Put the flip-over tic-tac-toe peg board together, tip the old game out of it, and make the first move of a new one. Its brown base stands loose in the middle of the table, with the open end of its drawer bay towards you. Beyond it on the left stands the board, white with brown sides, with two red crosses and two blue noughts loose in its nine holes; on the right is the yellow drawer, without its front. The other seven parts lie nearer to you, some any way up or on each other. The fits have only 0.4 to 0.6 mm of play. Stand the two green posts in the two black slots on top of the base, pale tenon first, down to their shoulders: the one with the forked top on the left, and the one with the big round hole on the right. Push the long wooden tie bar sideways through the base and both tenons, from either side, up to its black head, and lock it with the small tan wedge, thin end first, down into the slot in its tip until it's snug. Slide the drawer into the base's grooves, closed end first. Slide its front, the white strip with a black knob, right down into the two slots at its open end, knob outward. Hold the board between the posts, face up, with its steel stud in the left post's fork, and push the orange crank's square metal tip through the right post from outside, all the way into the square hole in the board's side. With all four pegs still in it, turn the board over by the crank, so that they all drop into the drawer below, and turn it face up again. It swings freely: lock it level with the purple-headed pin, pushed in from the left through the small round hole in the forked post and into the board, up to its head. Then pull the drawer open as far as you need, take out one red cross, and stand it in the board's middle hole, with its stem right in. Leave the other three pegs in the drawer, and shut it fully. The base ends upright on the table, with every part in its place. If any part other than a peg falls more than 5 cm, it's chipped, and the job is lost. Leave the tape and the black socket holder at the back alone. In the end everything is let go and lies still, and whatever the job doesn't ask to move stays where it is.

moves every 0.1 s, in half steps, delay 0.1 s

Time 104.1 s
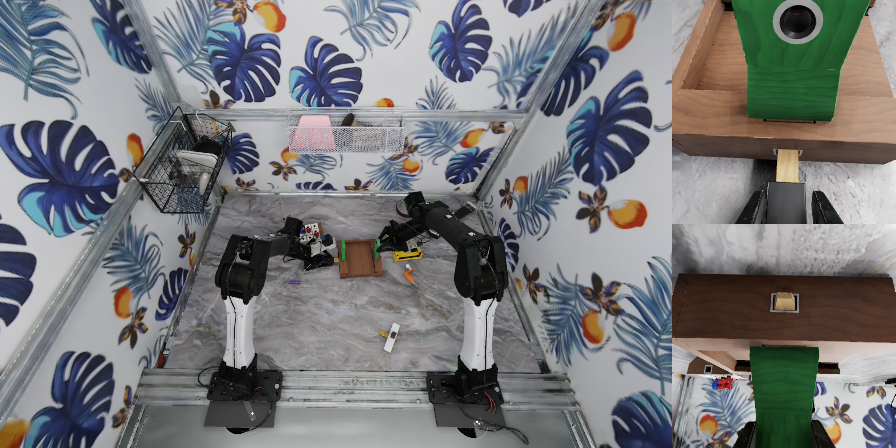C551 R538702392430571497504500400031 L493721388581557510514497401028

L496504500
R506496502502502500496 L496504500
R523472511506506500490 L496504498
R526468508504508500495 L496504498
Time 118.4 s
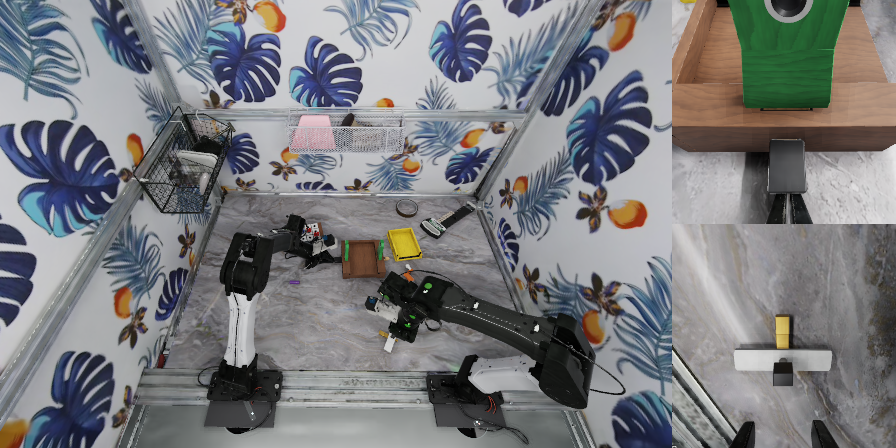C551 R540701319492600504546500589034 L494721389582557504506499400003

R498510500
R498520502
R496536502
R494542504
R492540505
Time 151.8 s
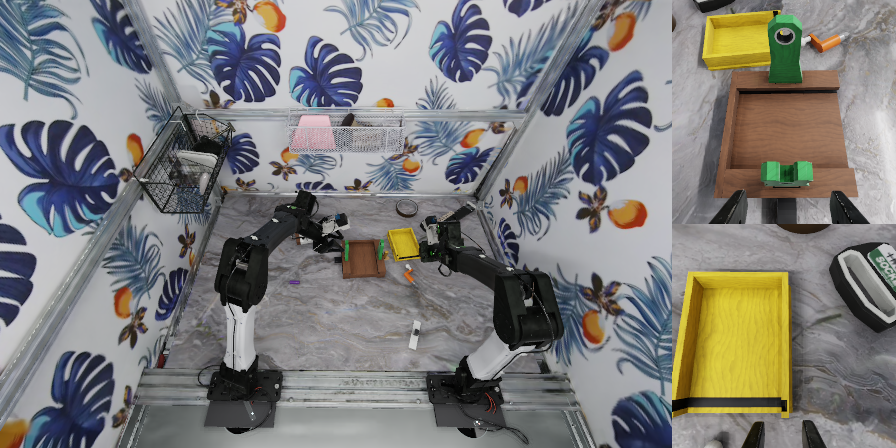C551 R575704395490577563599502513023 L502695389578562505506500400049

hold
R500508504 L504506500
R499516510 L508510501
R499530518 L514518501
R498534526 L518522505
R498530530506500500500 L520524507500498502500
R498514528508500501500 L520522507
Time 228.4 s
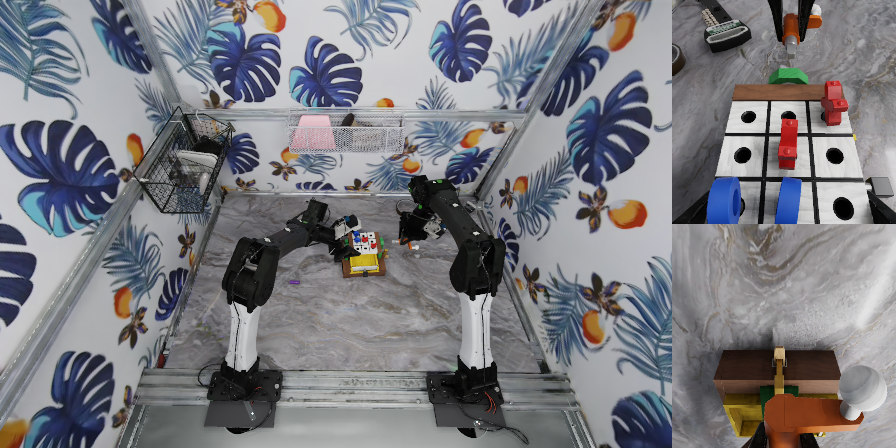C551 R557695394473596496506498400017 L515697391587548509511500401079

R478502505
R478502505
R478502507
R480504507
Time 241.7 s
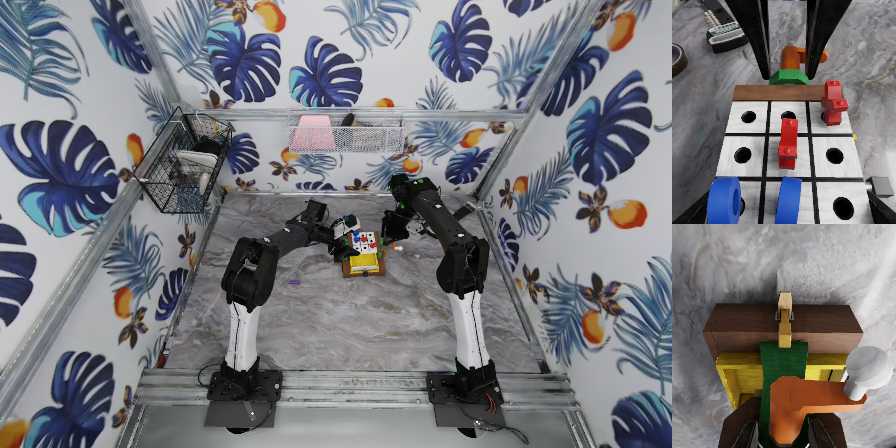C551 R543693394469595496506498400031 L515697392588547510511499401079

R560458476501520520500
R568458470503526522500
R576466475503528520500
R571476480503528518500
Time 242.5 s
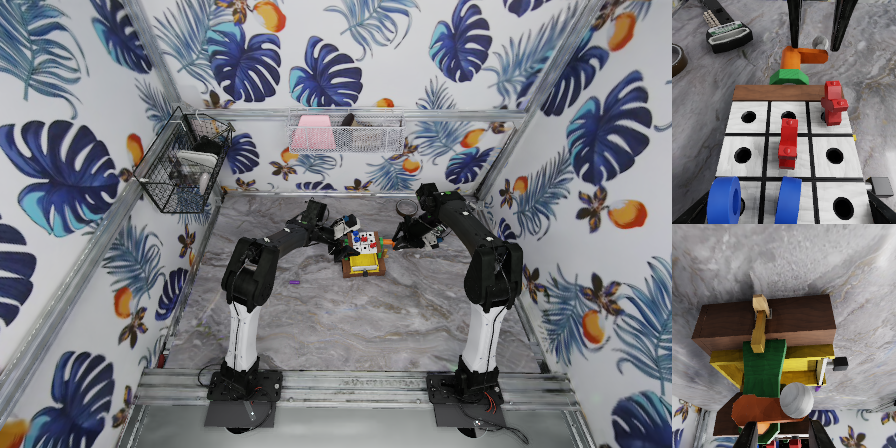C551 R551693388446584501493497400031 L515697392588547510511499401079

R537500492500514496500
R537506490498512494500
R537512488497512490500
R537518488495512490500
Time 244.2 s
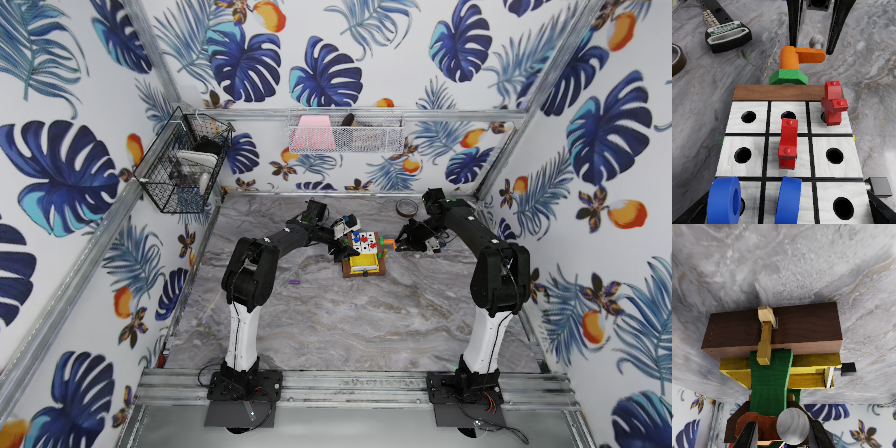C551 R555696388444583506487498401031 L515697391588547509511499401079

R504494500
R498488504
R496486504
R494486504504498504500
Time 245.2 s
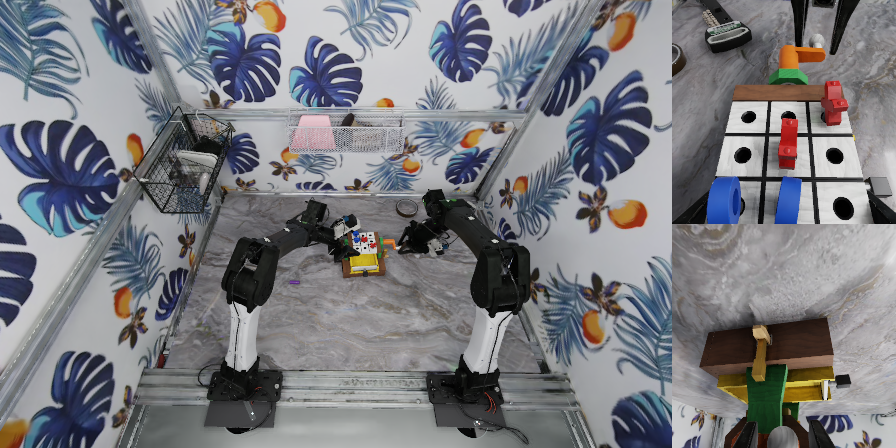C551 R556697387448585505486497401031 L515697391588547509511499401079

hold
hold
hold
R500498500502500500476
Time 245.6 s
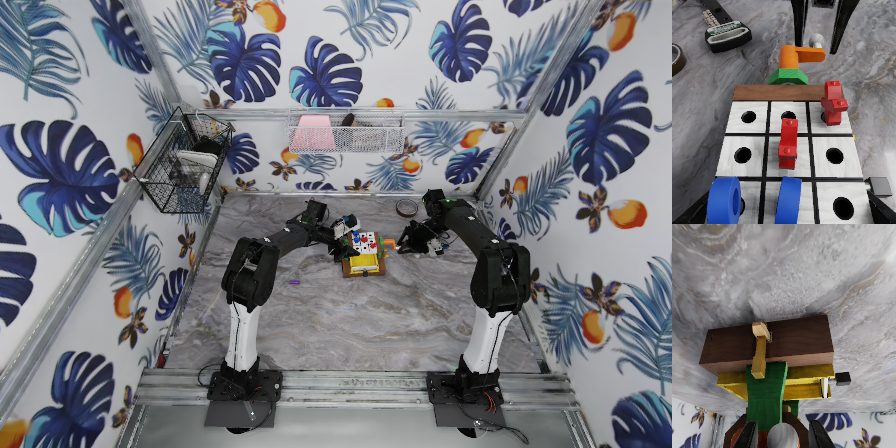C551 R556697387447585505486497401031 L515697391588547509511499401079

R500498500502500500476
R500500500502500500487
R500500500502500500492
R500500500502500500492
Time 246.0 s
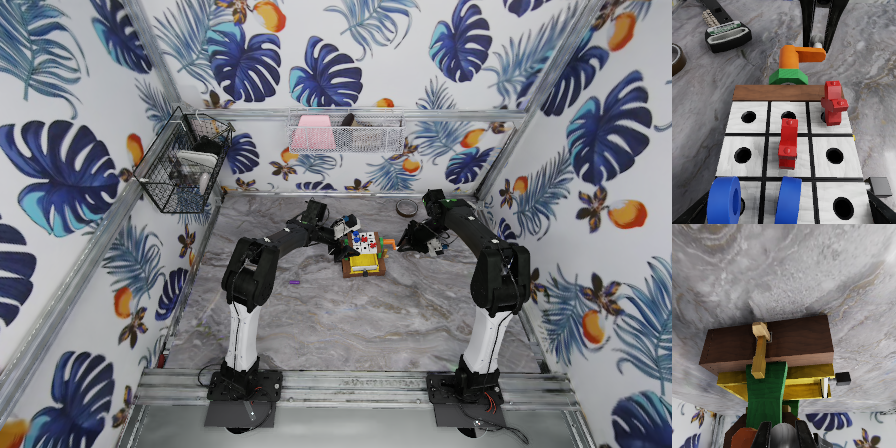C551 R556697387447585505486497401015 L515697391588547509511499401079

R500500500500500500492
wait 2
L500500500500500500507
hold
L500500500500500500516
L500500502500500500515
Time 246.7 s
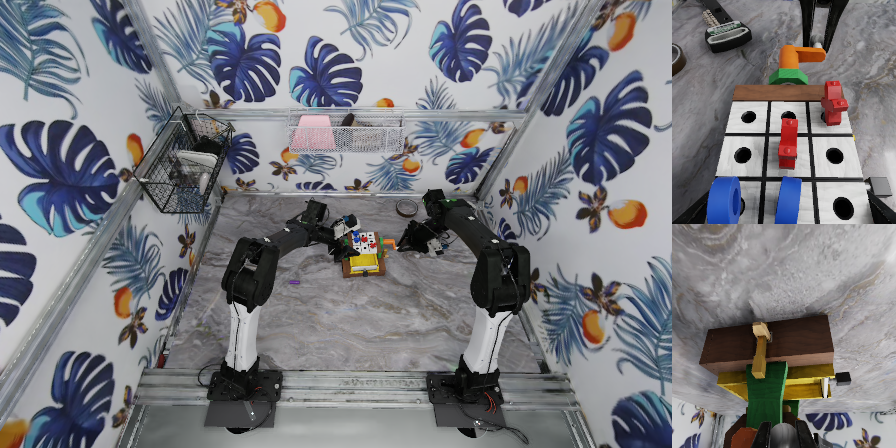C551 R556697387447585505486497401015 L515697391588547509511499401081

L500500500500500500510
L500504498
L500506496
L498506496
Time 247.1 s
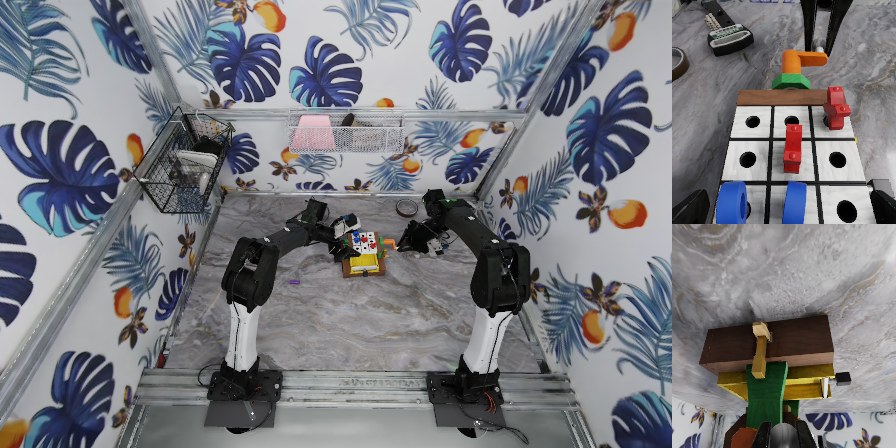C551 R556697387447585505486497401015 L515696392588547510511500401093

L498506498
L498506498
L496504496
L492500496
L482492495
L474486492
L462476492
L457462489
L451448485500502500500
L449434481502504500500
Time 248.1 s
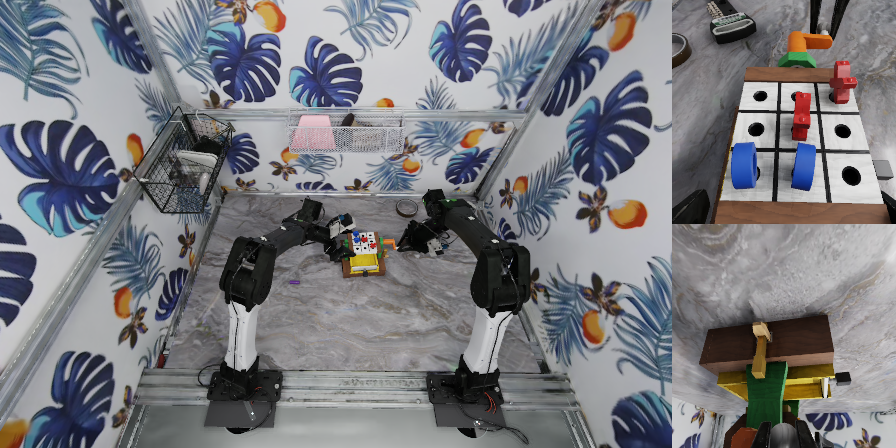C551 R556697387447585505486497401015 L510698392587549510512498401093

R500496500 L446432474503504508500
R500492500 L442436472503506516500
R500480502 L442454466502506530500
R500468506 L440476462501506542500
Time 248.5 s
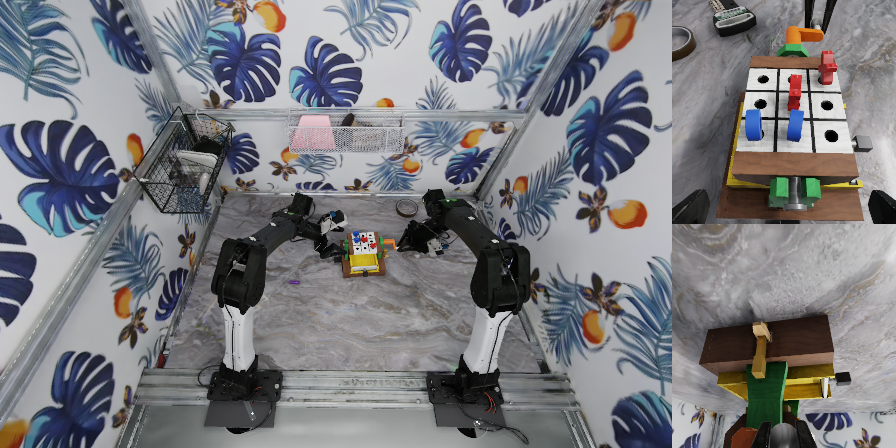C551 R556697387447585505486497401015 L503692391584553509512498401093

R499458516 L439496456501504552500
R499456522 L435506454498504558500
R498472530 L435506454498504560460
R496492528490500499490 L433504456500504560460
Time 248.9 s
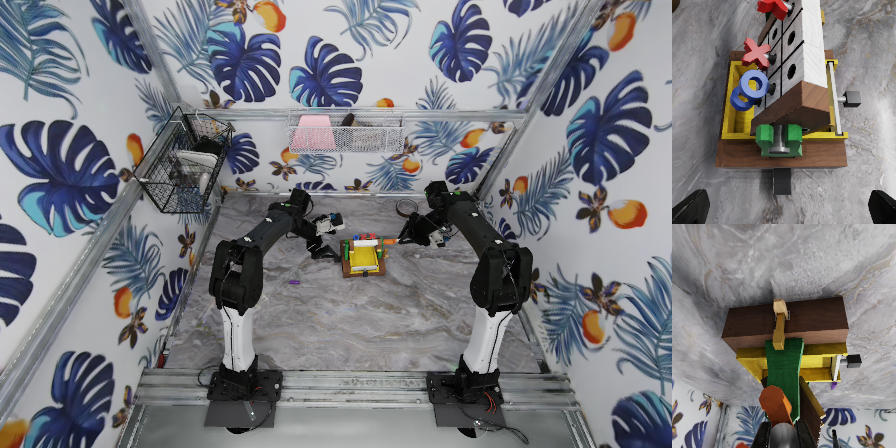C551 R556690391447585509486501401015 L495694388571570507510500400084

R492500532490500501490 L437504454500504560460
R491504540494500502490 L437504452500504560476
R493516540 L437500456500504560484
R493526540 L437498458502504558500
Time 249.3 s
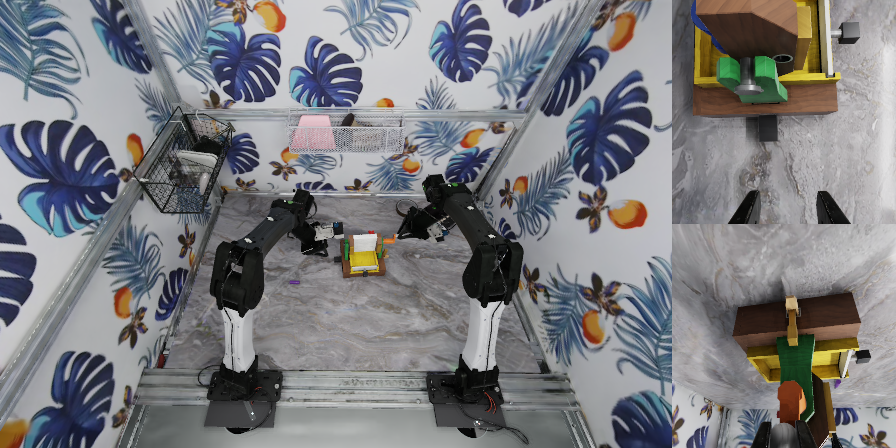C551 R556689395448585505486498401015 L488698384549587504507501400032

R494538534 L434498460502504558500
R494546528 L432498460502504560500
R497546522 L432498460502502560500
R497546518 L431500458500502560500
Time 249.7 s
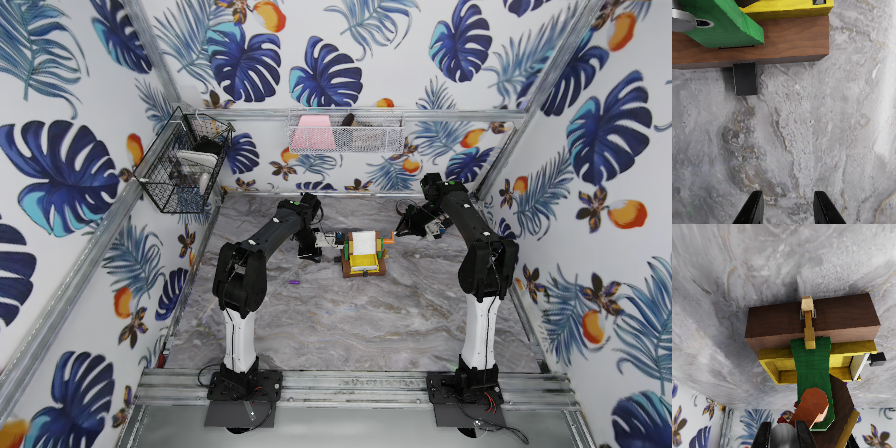C551 R555691399447585506487498401015 L481701380525597504504503400030

R499544512 L429502457500502562500
R499540510494502502490 L425506453498500564500
R499538508494502502490 L423512451496500566500
R500536506492502499490 L421516451496498566500
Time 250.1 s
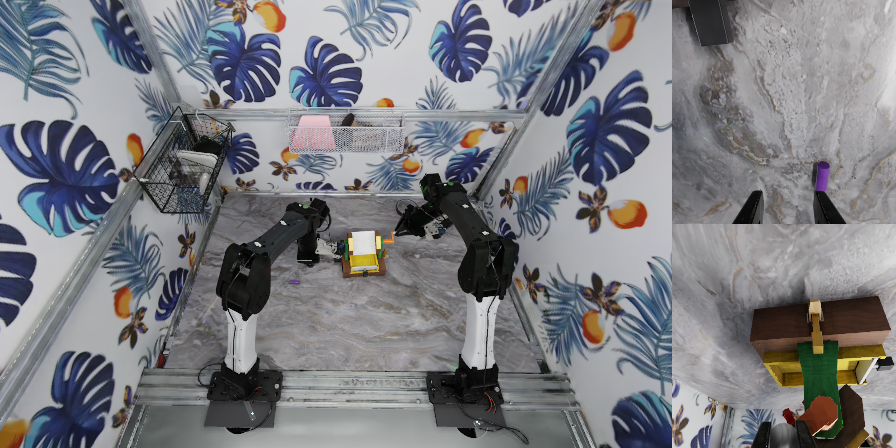C551 R555692400447585507487500401015 L475703376499600505500505400030

R500530506492502499490 L423522453496498564500
R500524504492502499490 L425528455494498562500
R500508500492502499490 L434526462493498554500
R502490494 L444522466493498544500
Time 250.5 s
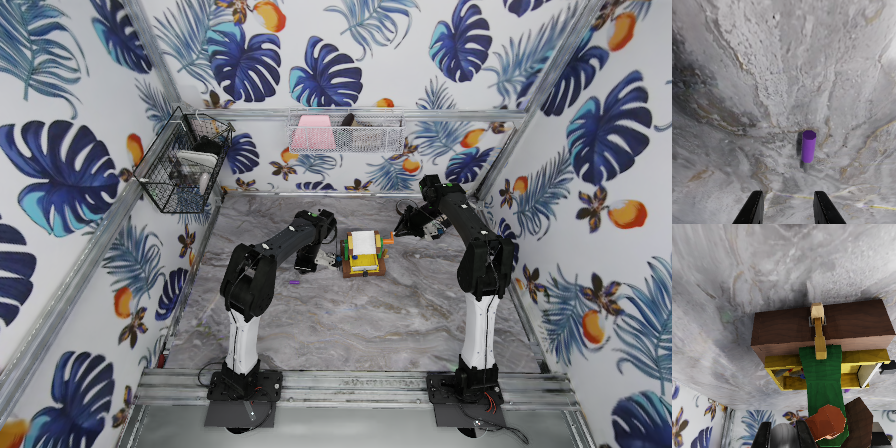C551 R554693401447584507487499401015 L468707372475597506498505400030

R503480484 L456510473494498532500
R504478476 L463502476494498524500
R504478464 L473496478495498518500
R505476452 L475498476493500516500
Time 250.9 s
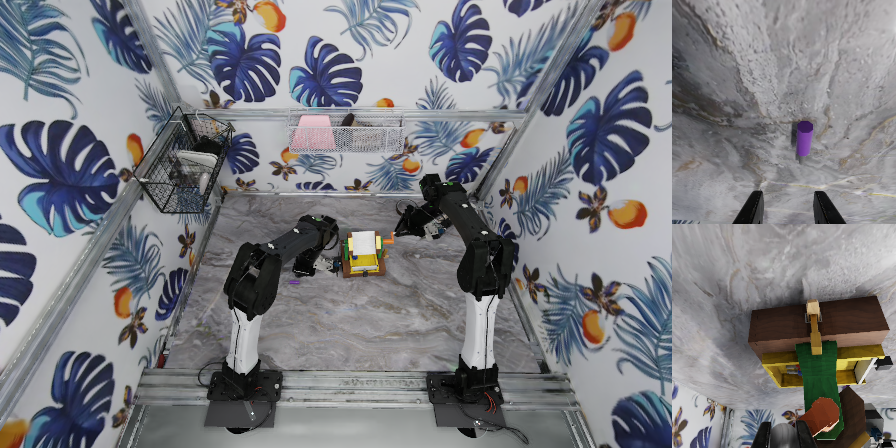C551 R554692400447584506487498401015 L465709371465594506498505400030

R506482444 L477498477493500514500
R508496442 L477498477491500513500
R507514454 L481498479493500512500
R506520470 L485496485495500510500
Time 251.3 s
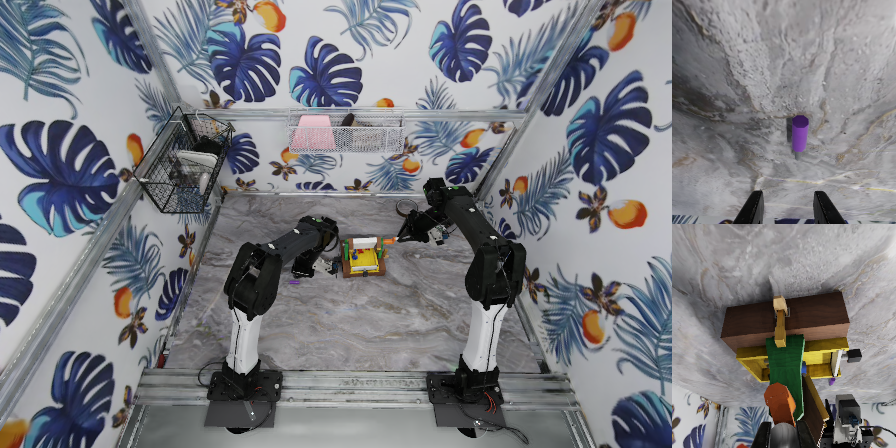C551 R556691391446584503486495401015 L463709370462592505498504400030

R503512486 L491498489496500506500
R502502496508502499490 L496498494
R500498502510502499490
R500500500508502499490
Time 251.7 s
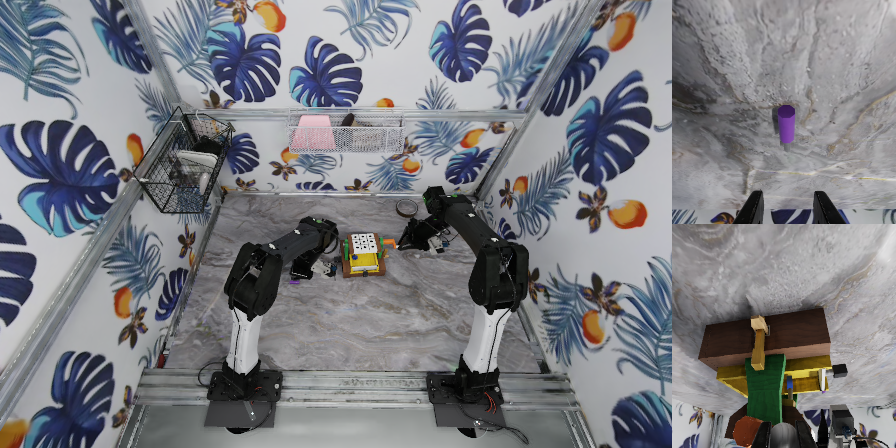C551 R556695387446584502486494401015 L462709368459591502498502400030

R500506500
hold
R502500500
R502500500
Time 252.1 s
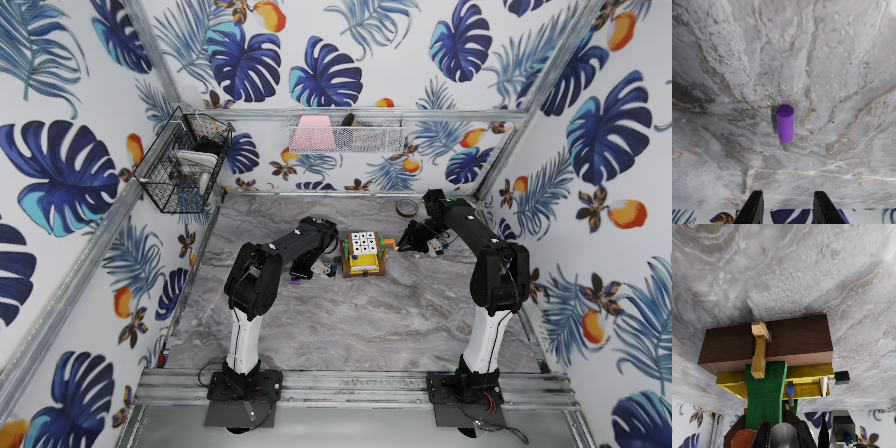C551 R556697387446584504486496401015 L462708368458591502498502400030

hold
R500494500
R502492500
R502492498
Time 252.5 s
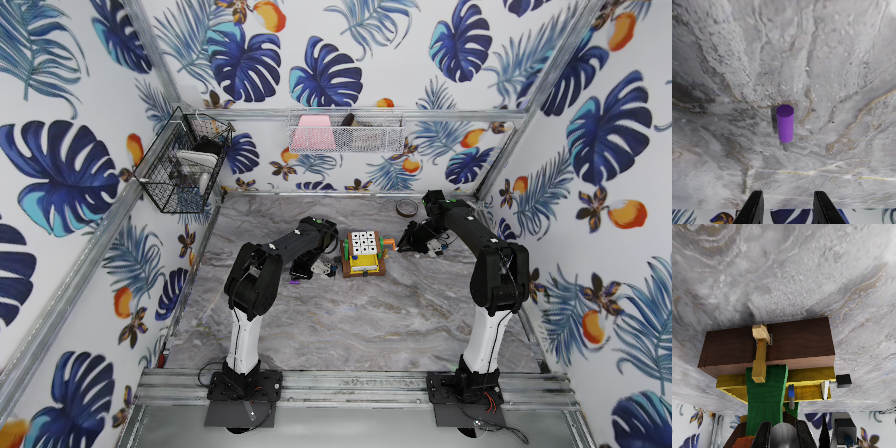C551 R556698387446584504486496401015 L462708368458591502498502400030

R502492498
R502492498
R502492498
R502494500
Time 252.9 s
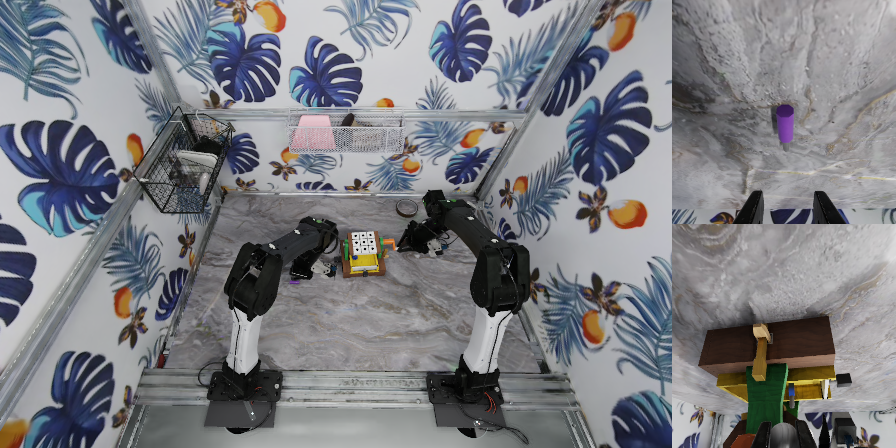C551 R556697387446584505486497401015 L462708368458591502498502400030

hold
hold
hold
hold
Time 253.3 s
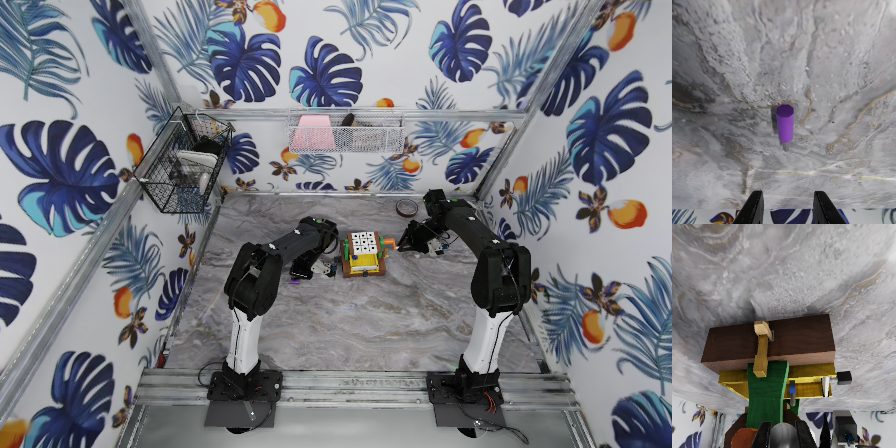C551 R556697387446584505486497401015 L462708368458591502498502400030

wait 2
L500510502
L500520502
L498538504
L494550502500498500500
L492554497
L494542500
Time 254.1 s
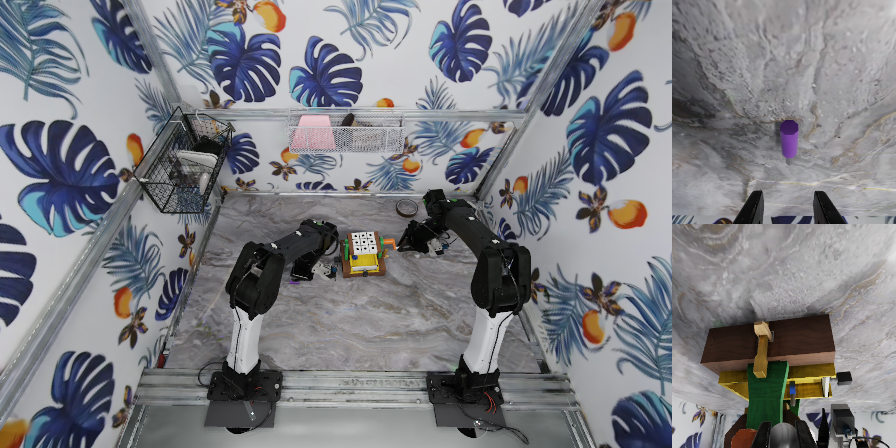C551 R556697387447584505486497401015 L462713368459591503498502400030

L496534502
L496528502
L492530499
L492530497
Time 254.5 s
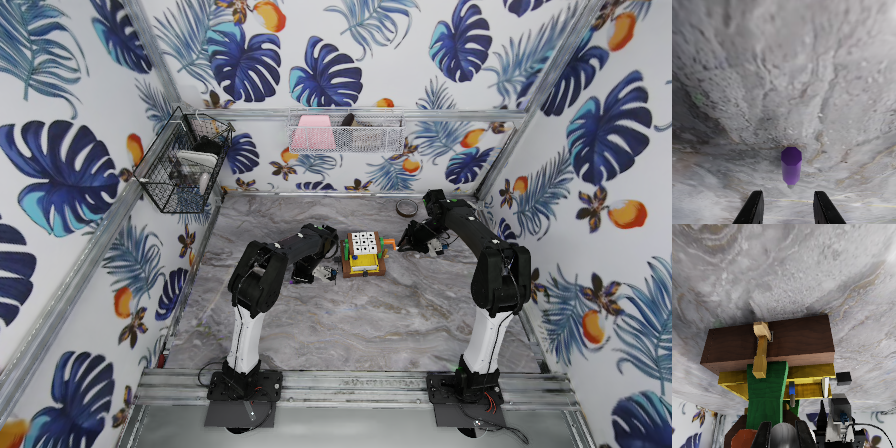C551 R556697387447584505486497401015 L462717369459591503498503400030

L490530497
L490528497
L490526497
L490520497
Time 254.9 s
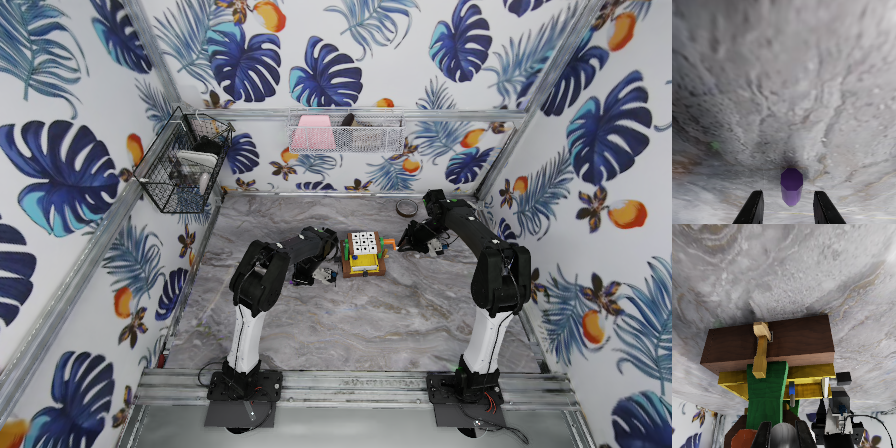C551 R556697387447584505486497401015 L462720369459591503498503400030

L490514497
L488510495
L488510495
L488510495
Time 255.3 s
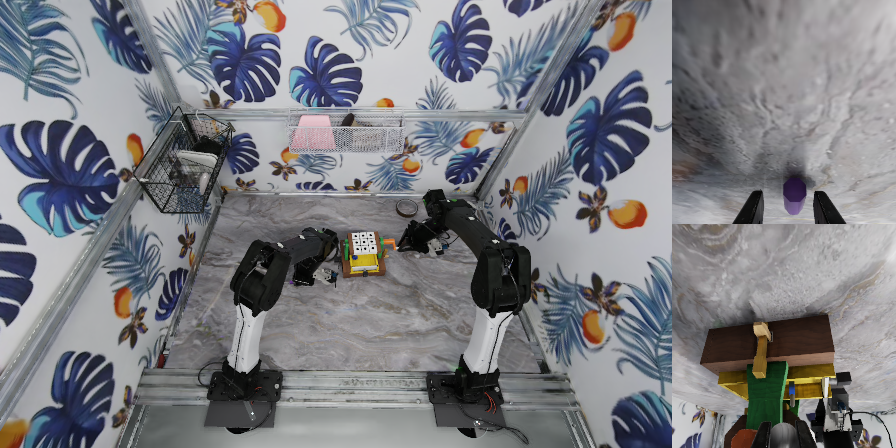C551 R556697387447584505486497401015 L463721369459591504498503400030

L488510493
L490508495
L494504498
hold
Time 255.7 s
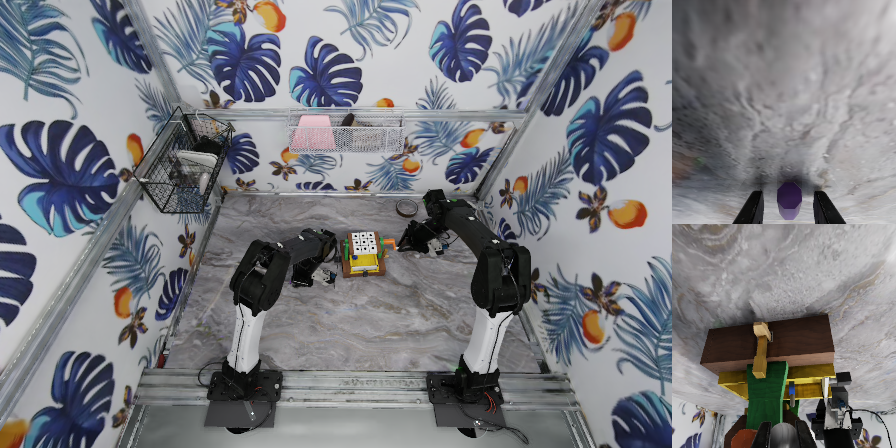C551 R556697387447584505486497401015 L461722368459591503499502400030

hold
hold
L500500498500498500470
L500500498500498500470
L500500498500498500488
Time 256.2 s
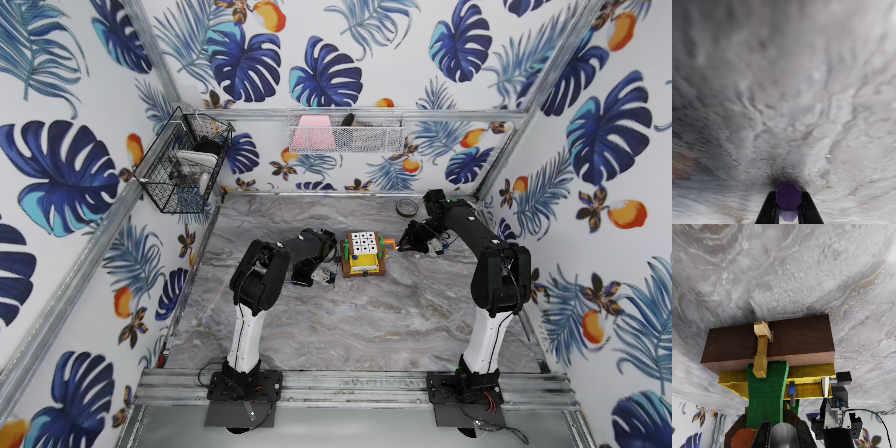C551 R556697387447584505486497401015 L461722369459591503499502400012

L500500498500500500489
L500500498500500500489
L500500500
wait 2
L502494502504496498490
L504488504506492496490
R500500500 L508480506516482493490
R498500498 L511470509525472490490
L515466513531464486490
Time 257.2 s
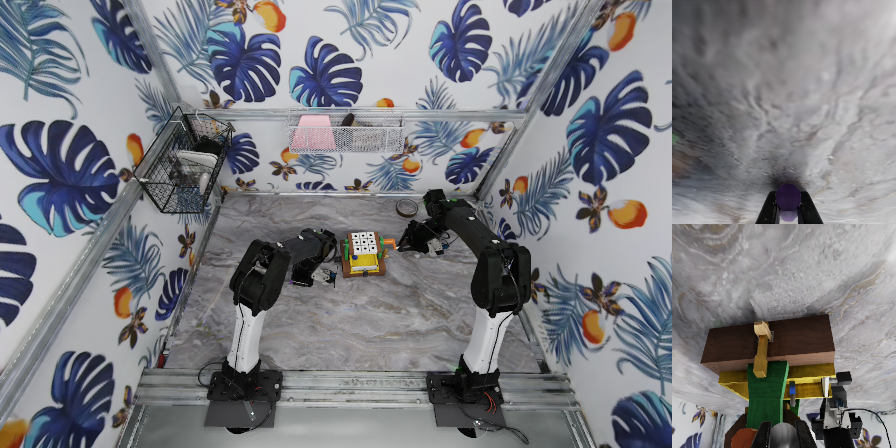C551 R556697387447585505486497401015 L461722368459591503503505400012

L519460517537460480490
L523456521541456479490
L525456524544454477490
L526458528544454475490
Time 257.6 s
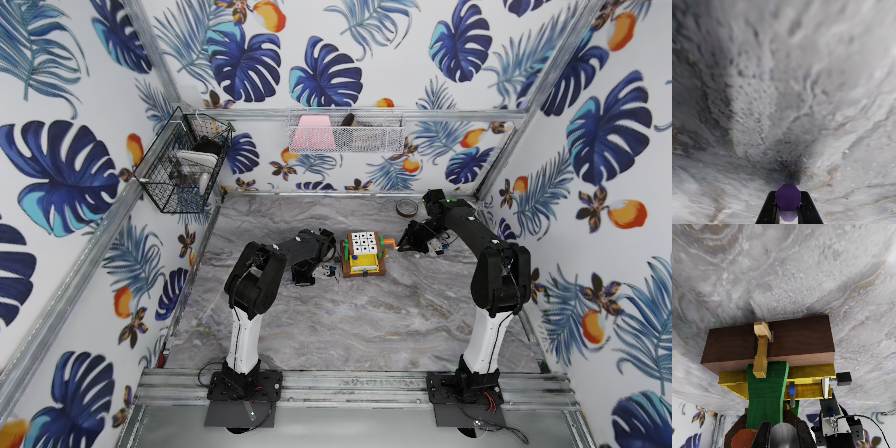C551 R556697387447585505486497401015 L462720368463593508521516404012

L526462528542454473490
L528462526542454473490
L528460528542454471490
L528460528542454471490
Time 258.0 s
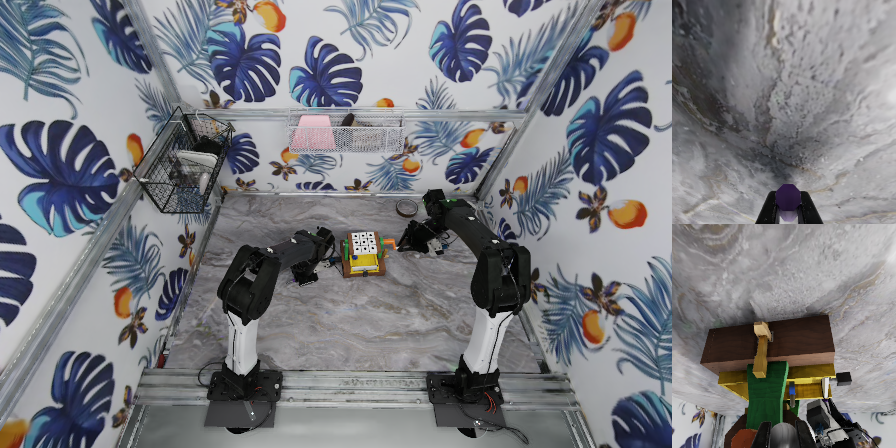C551 R556697387447585505486497401015 L463718369469594514543527414012

L528460530542454469490
L530460532540454466490
L530458532540454466490
L532458534540454464490
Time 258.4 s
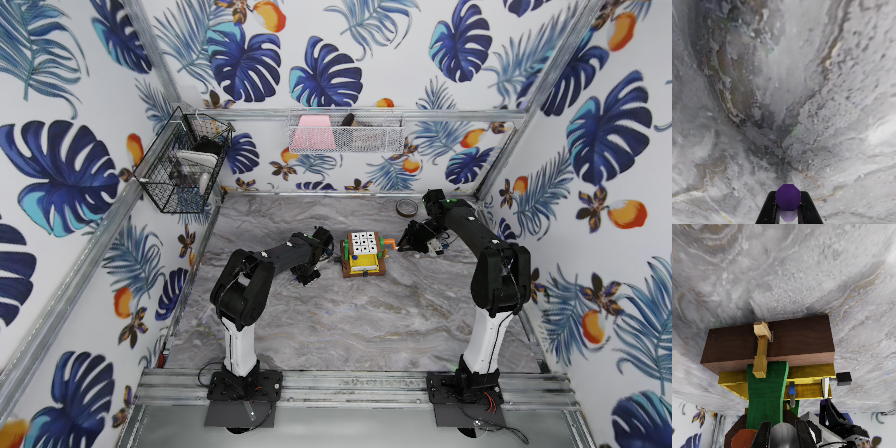C551 R556697387447585505486497401015 L465717370475594522563533430012

L532456532540454464490
L530456532538454462490
L532456534538454462490
L534456534539454460490
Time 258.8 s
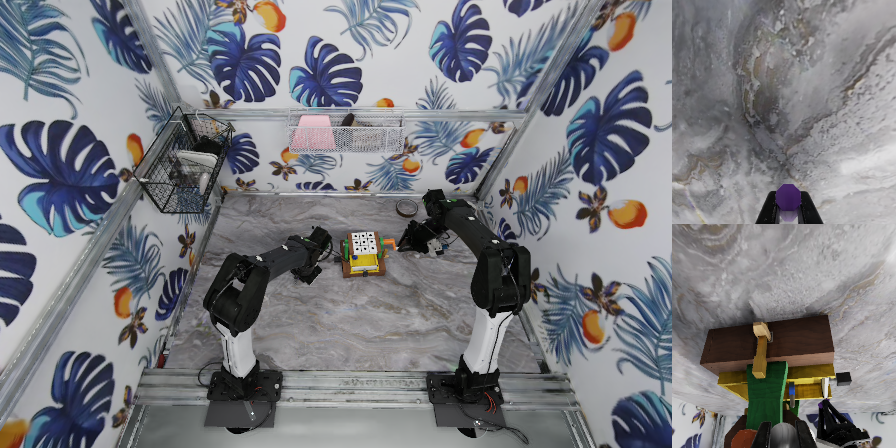C551 R556697387447585505485497401015 L467716371481594528580532450012

L534454536539454458490
L534454534537454458490
L536452536537456456490
L536450536537456456490
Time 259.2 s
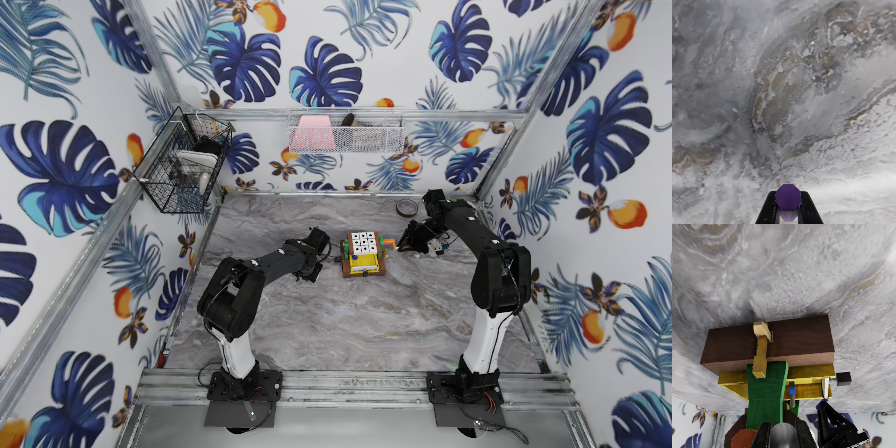C551 R556697387447585505485497401015 L469715372487593535593524472012

L536450534535458454490
L536448536535458454490
L538448536535458452490
L538448536533458452490
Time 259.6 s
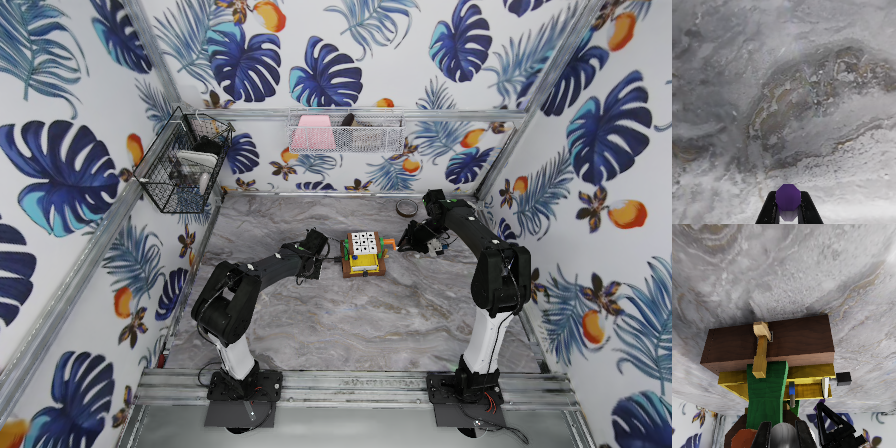C551 R556697387447585505485497401015 L471714373493590542599510494012

L538446536533460450490
L540444537533460450490
L540442537533462448490
L540440539531462448490
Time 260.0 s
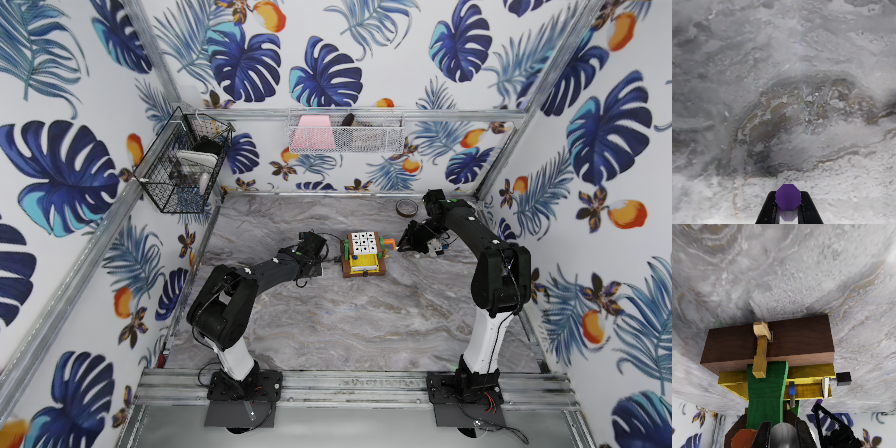C551 R556697387447585505485497401015 L474714374499587549599493515012

L540440539531462446490
L540440539531462446490
L538440536530464444490
L540438537530466444490
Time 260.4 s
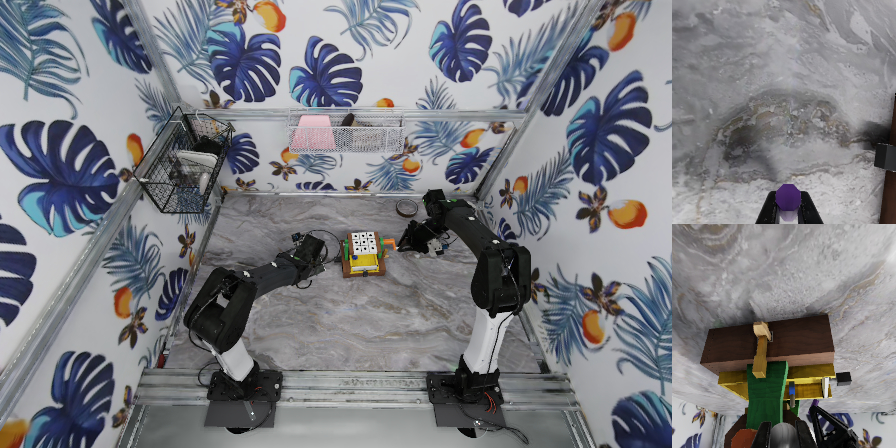C551 R556697387447585505485497401015 L477713376506583555591472532012

L540434537530466442490
L540432537530466442490
L540430537528468442490
L542430537528468440490
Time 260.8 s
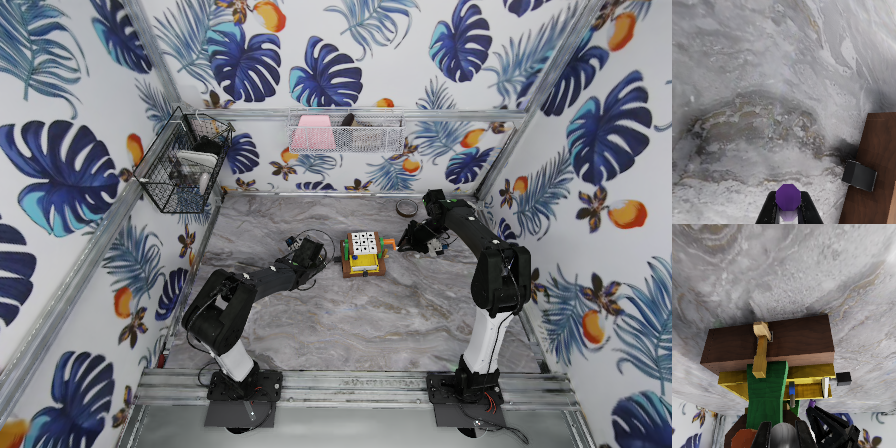C551 R556697387447585505485497401015 L480713378512578561576453545012

L540430537526470440490
L540430535526470438490
L540430535526472438490
L542430533524472437490
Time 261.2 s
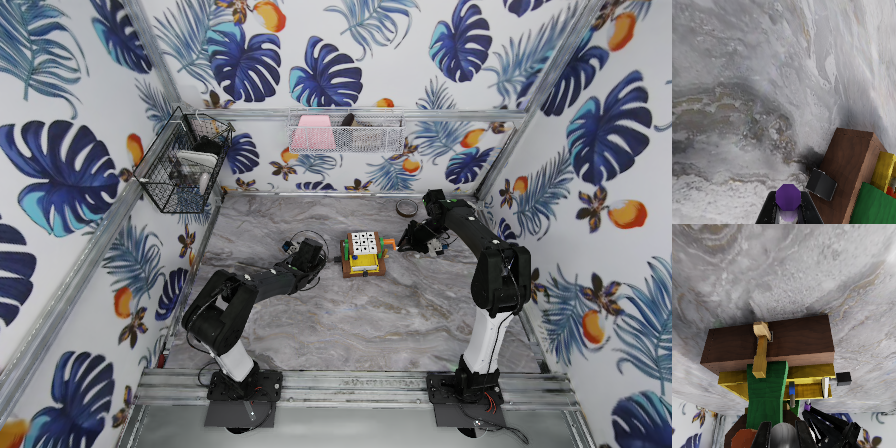C551 R556697387447585505485497401015 L483711380519572567555436554012

L542430533524474435490
L544432533522476435490
L540438531520478437490
L536444526517484451490
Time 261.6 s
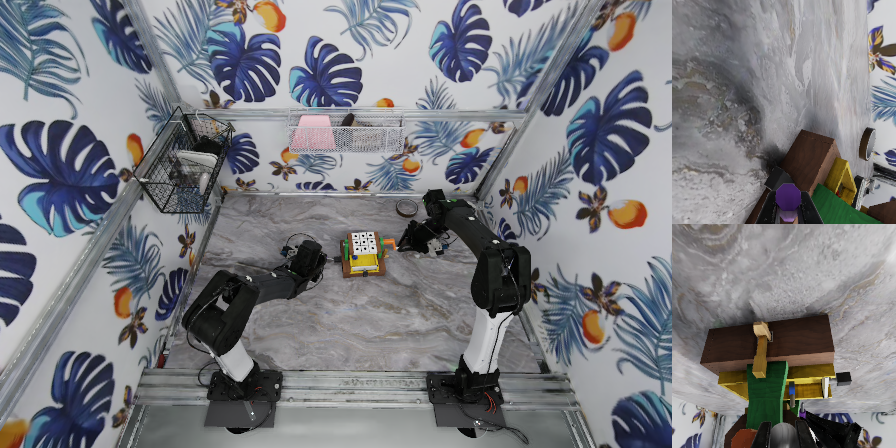C551 R556697387447585505485497401015 L487708382525563573529423556012

L535450522517488457490
L535454520515488459490
L535456520515488459490
L533458520514490465490
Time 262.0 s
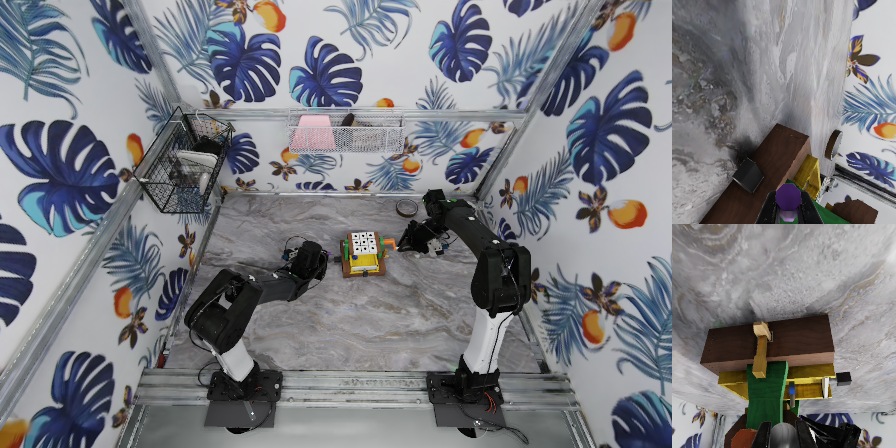C551 R556697387447585505485497401015 L490706384530557577510418557012

L531456518514492469490
L525458516513496477490
L519460513513498483490
L515462513515500487490
